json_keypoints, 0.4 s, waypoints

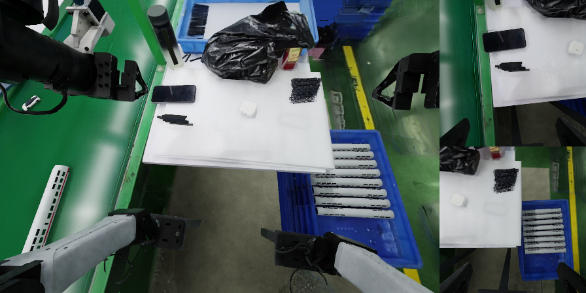R 275 -267 301, 48 2 -88, 4 -100 0, 95. L 275 244 273, 45 -5 -89, -5 -100 3, 95. Camera 58 2 549, 37 10 -93, 12 -99 -6
{"right": {"points": [217.7, -269.2, 406.4, 273.4, -209.7, 301.3, 277.5, -324.3, 301.3]}, "left": {"points": [221.0, 250.0, 379.9, 272.1, 187.1, 274.5, 277.7, 301.5, 271.2]}}

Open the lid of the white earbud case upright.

{"left": {"points": [233.0, 156.1, 296.2, 303.6, 86.7, 207.4, 316.2, 200.5, 202.4]}}
